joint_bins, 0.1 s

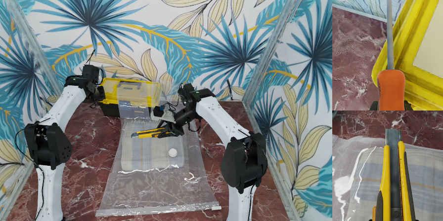R joints 19 114 108 -71 -49 -74, 350 -40 210, -14 76 -63, 98 18 -1, 35. L joints -5 133 133 -54 -15 -19, 587 291 177, 58 20 -79, 31 -95 -1, 22. Camera -79 -59 798, 68 -1 -73, 0 -100 1

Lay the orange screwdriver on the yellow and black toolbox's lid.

128 128 128 128 128 128 0 128 127 127 129 128 127 0
